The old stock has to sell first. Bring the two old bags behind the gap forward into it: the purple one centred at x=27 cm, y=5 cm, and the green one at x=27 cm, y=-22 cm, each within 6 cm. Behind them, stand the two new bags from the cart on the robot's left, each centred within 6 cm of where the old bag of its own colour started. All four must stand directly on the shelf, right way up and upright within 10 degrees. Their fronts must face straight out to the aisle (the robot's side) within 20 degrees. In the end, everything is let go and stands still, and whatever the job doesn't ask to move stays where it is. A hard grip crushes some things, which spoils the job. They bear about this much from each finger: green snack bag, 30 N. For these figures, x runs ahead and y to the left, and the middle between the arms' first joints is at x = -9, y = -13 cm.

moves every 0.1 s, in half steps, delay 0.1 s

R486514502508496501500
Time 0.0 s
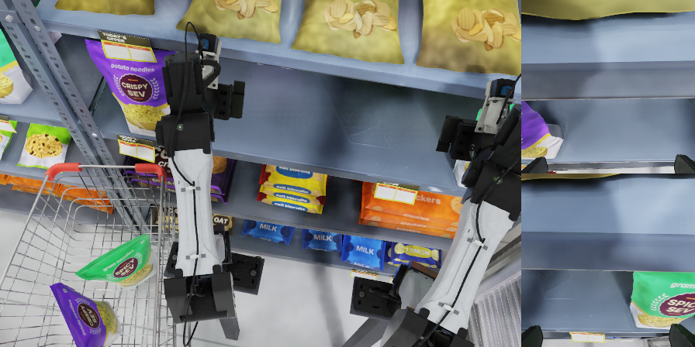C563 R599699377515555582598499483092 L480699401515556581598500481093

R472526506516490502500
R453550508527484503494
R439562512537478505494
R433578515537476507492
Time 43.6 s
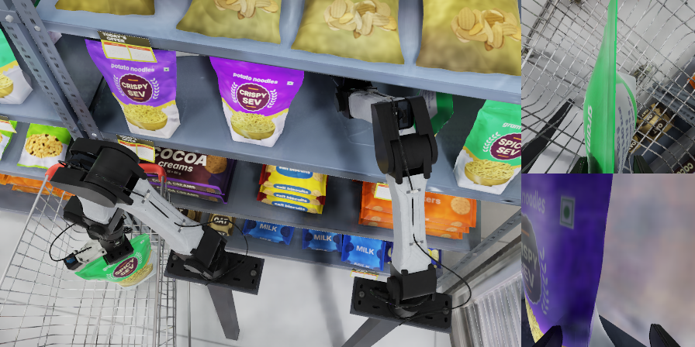C563 R530736470457511590590504543063 L408808348480597490443496582033

R538432497516516498500 L508506503498502496494
R547436472516514498500 L508506503498502496494
R558436436514514498500 L509506505498502498494
R566414417518512500500 L507504505500502498494
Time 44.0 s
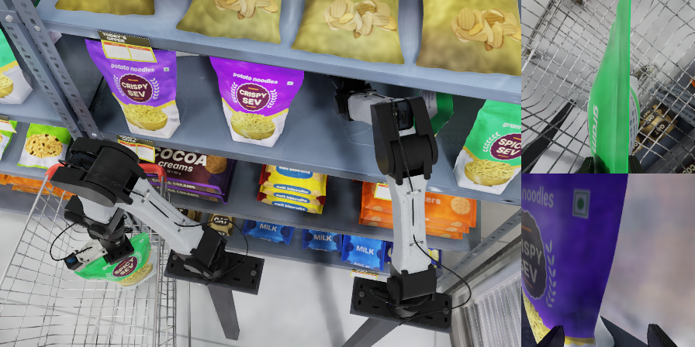C563 R532739467460513591591504540061 L408809348480597489443498582025

R565394423522512501500 L504502503502502498494
R564394435524512501500 L504502503502502498494
R556410467520512499500 L502502504502502498494
R543426488518512500500 L502502504502502498494
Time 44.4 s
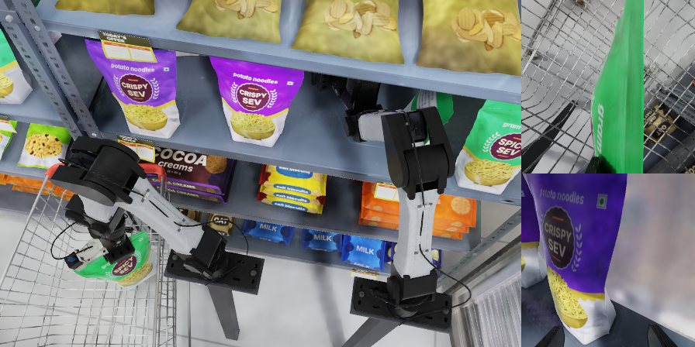C563 R537736453461511591592503539061 L409809348480597488444498583018

R535428504518510500500 L502502502502502498495
R533428506518510500500 L502502502502500500495
R533426506518510500500 L502502504502500500507
R533424508518510500500
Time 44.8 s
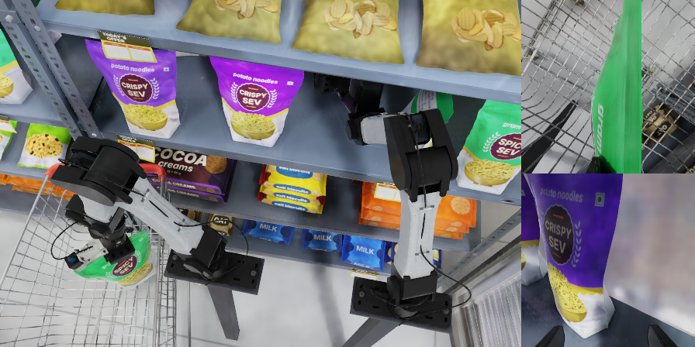C563 R538736452461511591592503539061 L409809348480597488444499583017

R527432507518508500500
R519452504512506498500
R509480505506504497500
R505494505
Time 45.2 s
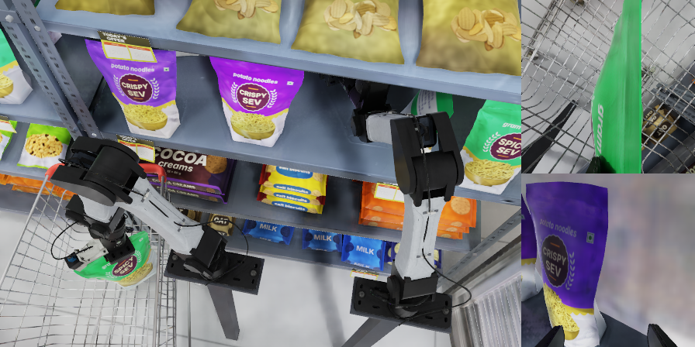C563 R541727452463504593593501537061 L409809348480597488444499583017

R502498504
R502498504
R501498504
R501496504
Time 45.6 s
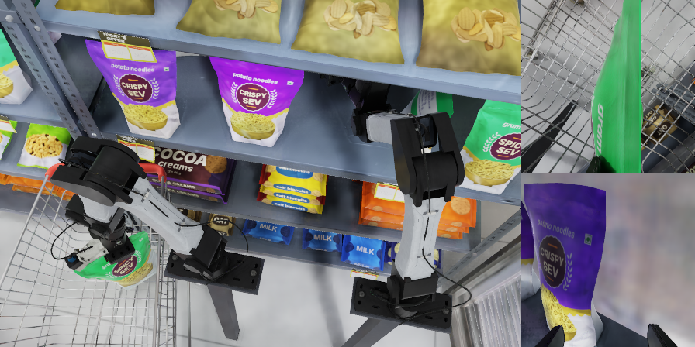C563 R541727452464504593593500536061 L409809348480597488444499583017

R498498502
hold
hold
hold
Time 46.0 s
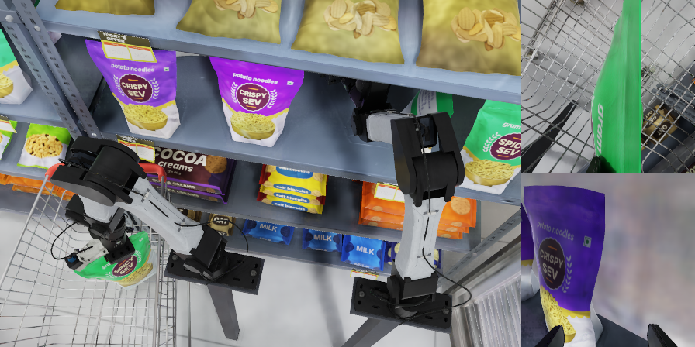C563 R541726453464503593593500536061 L409809348480597488444499583017

R490502467500484500500 L502476502502502500504
R481502434500470502500 L501452504
R480504394500458502500 L497402506
R479504372500452502500 L479358509505504509500
R480506361498450500500 L459324511507506519500
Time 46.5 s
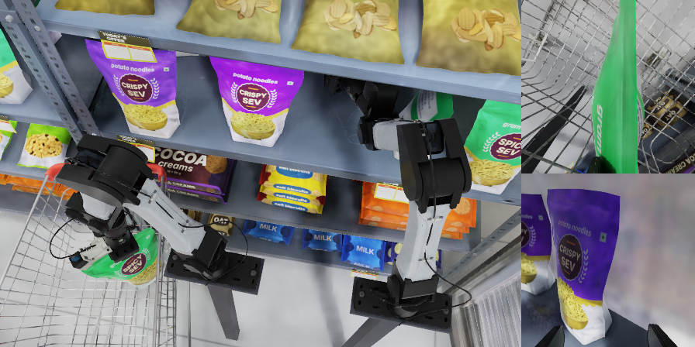C563 R542725443455502589589500545061 L415803348490599488444504583016

R480510359498448500500 L447310515509510523500
R477512356498446500500 L444304517509520525500
R475516354498446500500 L446304519509528525500
R469516353496444501500 L452302522507546523500
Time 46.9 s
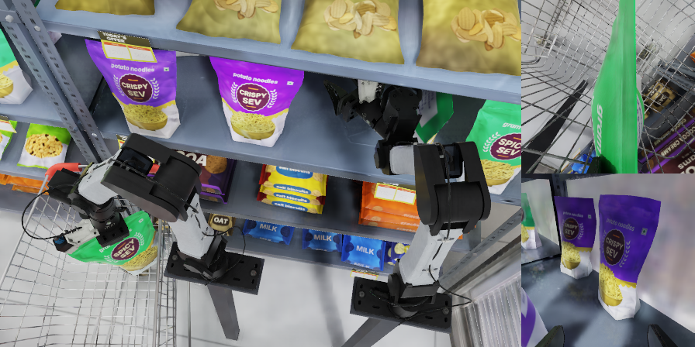C563 R542724423438501578578500562061 L415776350490599492450502587016

R463516354496442501500 L461300523505560524500
R461518356496442499500 L472306530503584524500
R462522358496442499500 L482310535501604524500
R462528360498446496500 L495334539497618525500
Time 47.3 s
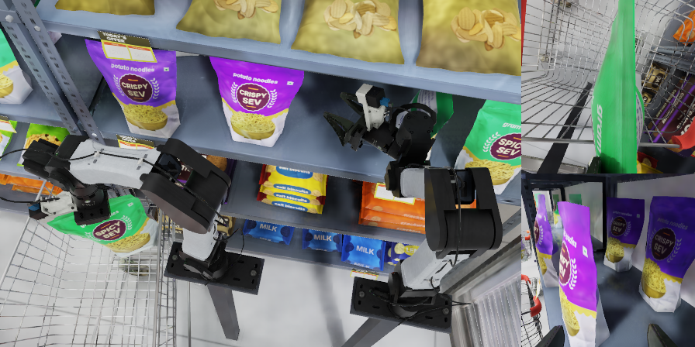C563 R539724403421500561561499579061 L413749353488599497478500598016

R462534360495448495500 L509358541495626525500
R458532364499448494500 L523386541493626523500
R455528369505448495500 L533402540493626521500
R447522374512448496500 L535416540493624523500
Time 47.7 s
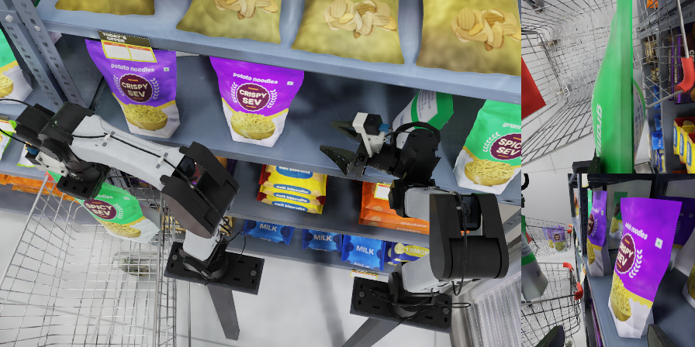C563 R534725385409501541541496591061 L417731360486599503538502592016

R440514377516448498500 L533420540495624527500
R442504397520456501494 L541426539496622529500
R451502416518464502494 L547432536495622527500
R469516444504478499494 L553440534495620527500
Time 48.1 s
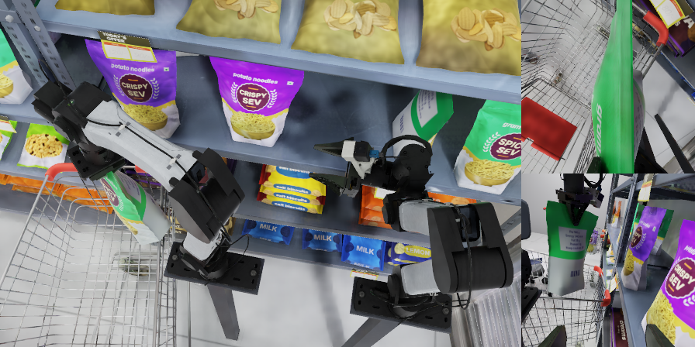C563 R526723369402497520520480596057 L426725367488599508586506551016

R485524464494486499500 L554446531497620527500
R493524477492492499500 L562454528499618526500
R495524478490492499500 L566458524499618526500
R495528480488494498500 L575466519501616524500
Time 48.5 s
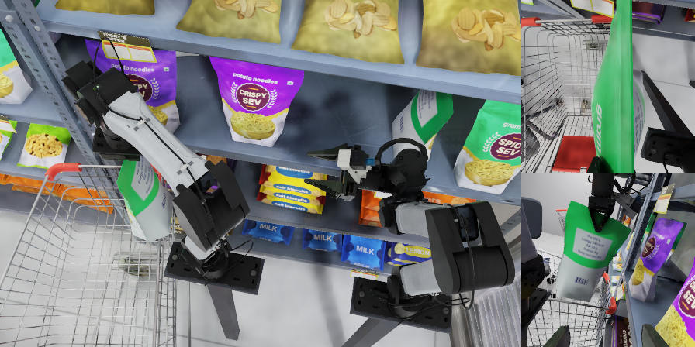C563 R523722366401495514515475596053 L438722373490599512599511491016

R495528478486494498500 L582476512499616522500
R496520484490494497500 L596488506500612518500
R497512490492496499500 L607498500502610514500
R499508496 L636506489508614501500
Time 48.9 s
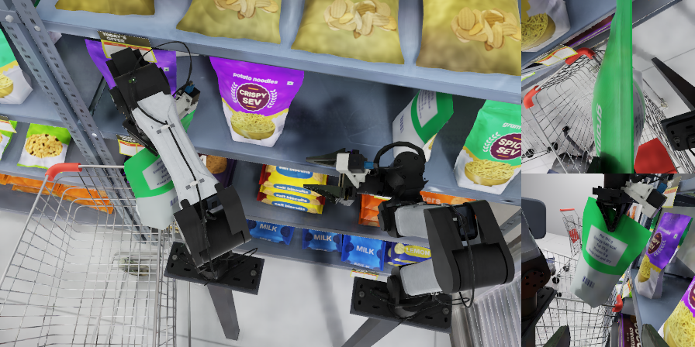C563 R523724364401497513513479597053 L454721377493598517574516435016

R500504498 L661510479515616488500
L670514470526616464500
L669518464529612442500
L637520468526596434500
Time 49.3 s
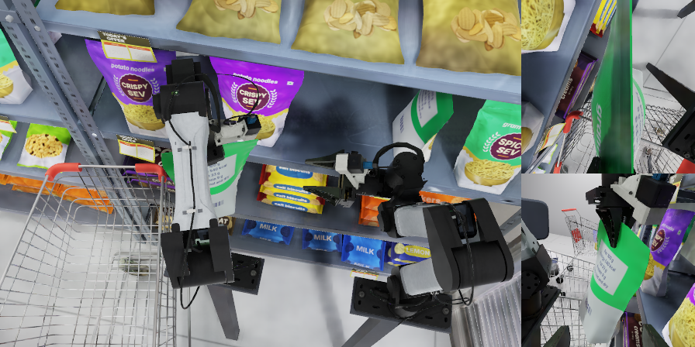C563 R523726364401497512512482598053 L479726374516597518524514404016

L614518473522584433500
L570518481512556450500
L537520487504532465500
L516508498504516481500
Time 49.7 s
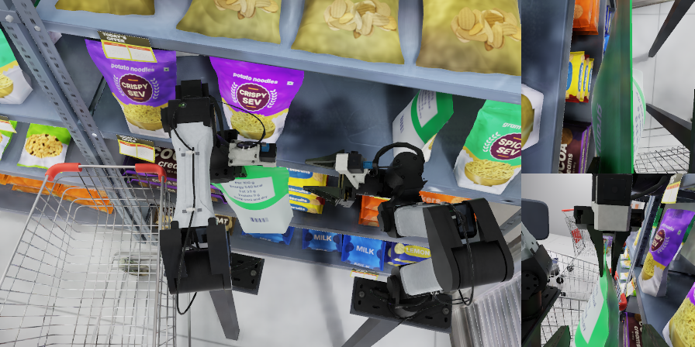C563 R523725364401497512512482598053 L494733368548588506490513401016

L510496501506508487500
L511486505511504489500
L511484505511500489500
L511486505509498489500
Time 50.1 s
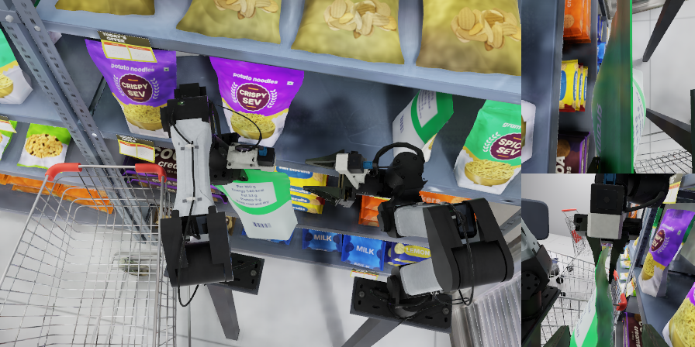C563 R523725364401497512512482598053 L494735368550586502485511402016

L509486505509498491500
L508486503507498491500
L506490501505500493500
L504494499
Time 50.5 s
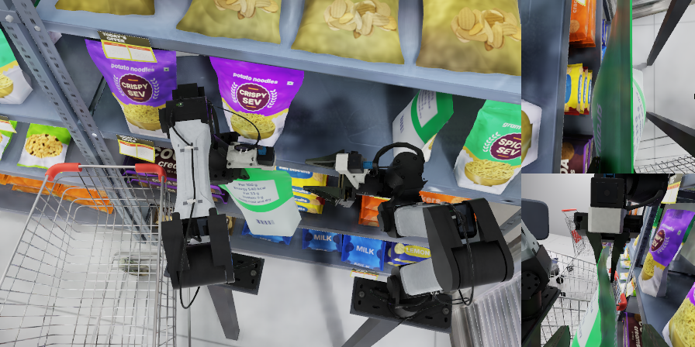C563 R523725364401497512512482598053 L495734368553585505486515402016

L502496500
hold
hold
hold
